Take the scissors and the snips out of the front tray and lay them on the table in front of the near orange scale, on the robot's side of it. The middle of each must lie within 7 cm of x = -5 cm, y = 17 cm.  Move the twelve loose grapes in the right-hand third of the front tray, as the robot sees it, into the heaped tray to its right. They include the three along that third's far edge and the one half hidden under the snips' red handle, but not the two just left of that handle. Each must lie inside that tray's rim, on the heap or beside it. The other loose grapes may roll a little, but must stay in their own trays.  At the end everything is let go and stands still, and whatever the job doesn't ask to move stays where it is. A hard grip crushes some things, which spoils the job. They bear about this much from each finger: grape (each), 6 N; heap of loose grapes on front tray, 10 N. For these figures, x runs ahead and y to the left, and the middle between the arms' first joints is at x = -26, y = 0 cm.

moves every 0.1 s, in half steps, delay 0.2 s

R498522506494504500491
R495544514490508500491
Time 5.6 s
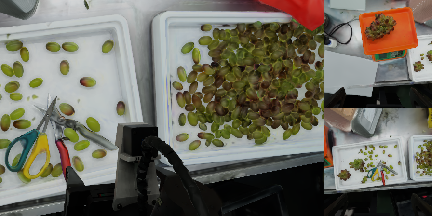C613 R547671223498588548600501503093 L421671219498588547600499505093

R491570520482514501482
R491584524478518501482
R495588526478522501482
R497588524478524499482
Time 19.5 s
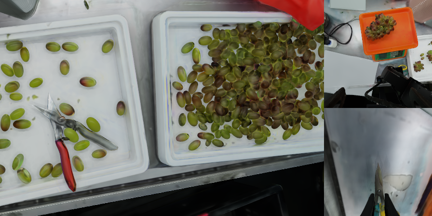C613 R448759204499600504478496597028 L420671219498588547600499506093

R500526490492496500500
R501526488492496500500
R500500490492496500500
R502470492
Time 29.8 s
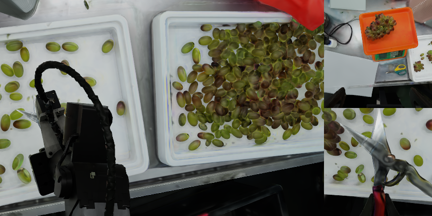C613 R541736220501600505594498534017 L420671219498588547600499506093

R408506464498474508490
R407508466500476508490
R407508470502476506490
R409508474504476506490
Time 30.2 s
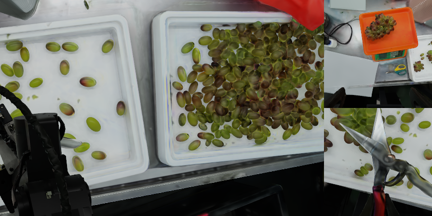C613 R527735215498600504586499551017 L420671219498588547600499506093

R409508478504476506490
R409508480506478508490
R409508480506478508490
R407508480506478508490
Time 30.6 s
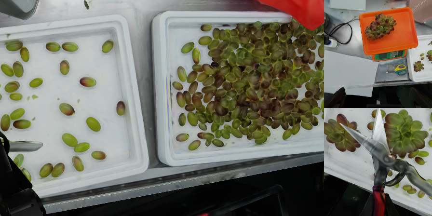C613 R514735212497600505577499563017 L420671219498588547600499506093

R407508482506478506490
R405508484506476506490
R402508489506476506490
R402506493508476506490
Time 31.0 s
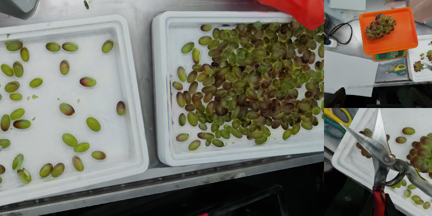C613 R501735207494600507566499575017 L420671219498588547600499506093

R402506495510476506490
R402506493510476504490
R400508493510476504490
R400508493512476503490
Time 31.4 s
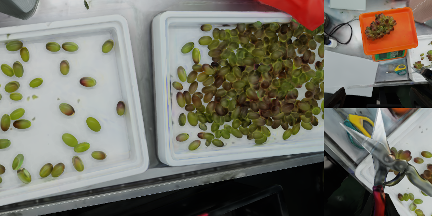C613 R485735203490599508550498586017 L420671219498588547600499506093

R402508493512476503490
R402506493512476503490
R402506493514476503490
R402508491514474503490
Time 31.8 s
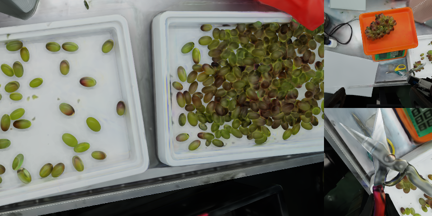C613 R470735199488599510536495593017 L420671219498588547600499506093

R402510489514472503490
R404522492514470503490
R406532492514470503490
R416554494514470501490
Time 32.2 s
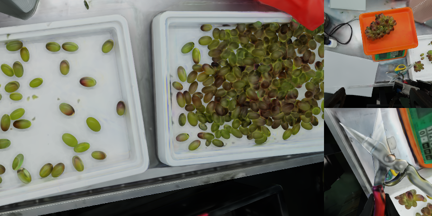C613 R456735197485598513522491597017 L420671219498588547600499506093

R426570495514470501490
R442584499514474503490
R454592504514478505490
R466594506512486507490
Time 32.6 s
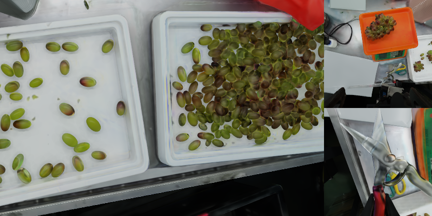C613 R447744194484598514507487599017 L420671219498588547600499506093

R478600503508490504490
R484588501506494502490
R484572501506496504490
R486548501506498504514
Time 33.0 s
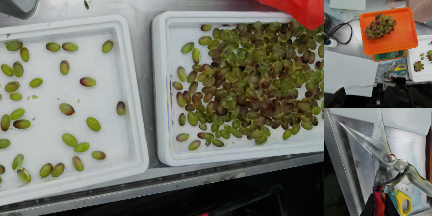C613 R444756195483597515502485599017 L420671219498588547600499506093

R488532499504498504510
R492526498504498502507
R498526494
R502528492
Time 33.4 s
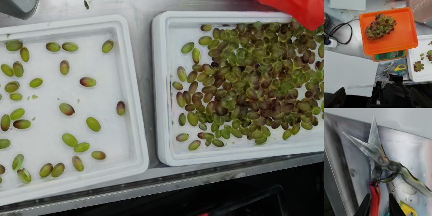C613 R442759196480596517502483599027 L420671219498588547600499506093

R504530490
R506528490
R508498494
R504462498
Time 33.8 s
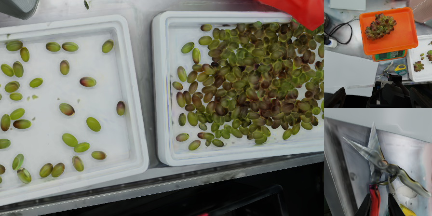C613 R442761195480596518501482598027 L420671219498588547600499506093

R504428502
R502398506
R505376518502502504500
R513372527
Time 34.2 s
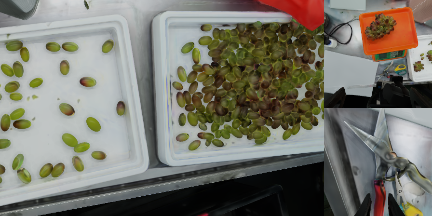C613 R445759194484597516500484599027 L420671219498588547600499506093

R538394536500502500500
R562414543
R574434545498502494500
R578444544
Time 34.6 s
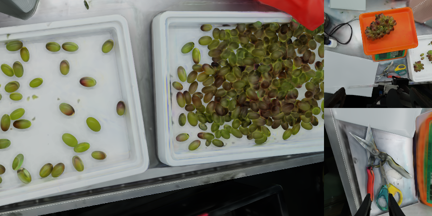C613 R448745199483597518501482598027 L420671219498588547600499506093

R580460540496500496500
R584470540
R580476540496498498500
R578478538496496498500
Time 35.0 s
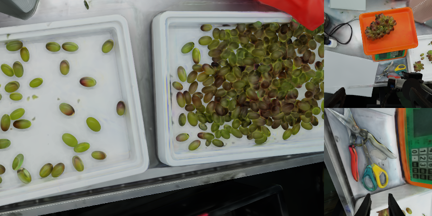C613 R460740207487597519503482598027 L420671219498588547600499506093

R572476539
R572476539496496502500
R574476537
R572476537498496502500
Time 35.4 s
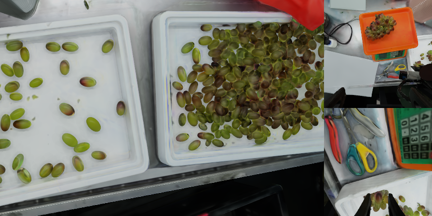C613 R471740215490598518504482598027 L420671219498588547600499506093

R570476535498494502500
R570476535498494502500
R572478535496494502500
R572478535496494502500
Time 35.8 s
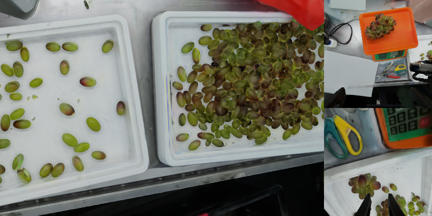C613 R485740224493598518505482598027 L420671219498588547600499506093

R570478535496494502500
R568476537498494502500
R566476539498494502500
R564476545498494502500
